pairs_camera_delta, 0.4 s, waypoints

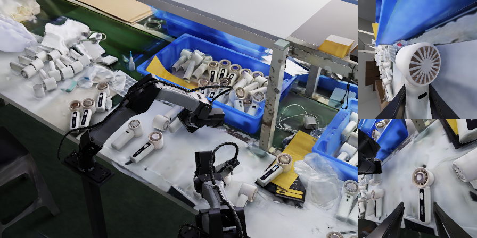R 123 207 1658, 21 3 98, 57 81 -15, 57. L 20 -1 1960, -32 -3 95, 56 80 22, 40. Camera 1313, 0 -77 -64

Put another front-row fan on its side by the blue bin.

R: rotation rx=+0.1 ry=+0.1 rz=+0.0 grip=-1 | L: position x=-14 y=-9 z=-3 rotation rx=+2.4 ry=-3.0 rz=+4.0 grip=-13
